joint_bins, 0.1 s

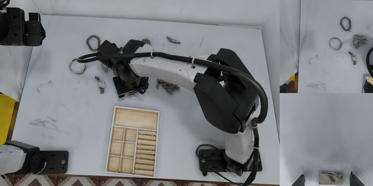R joints 53 123 89 -56 1 33, 239 12 16, 0 0 -100, 36 -93 0, 54. L joints -16 79 99 -86 -6 -13, 272 254 307, 44 0 -90, -1 -100 0, 92. Camera -1 2 702, 32 -3 -95, -1 -100 3

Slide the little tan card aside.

128 127 126 129 129 128 150 128 128 128 128 128 128 255
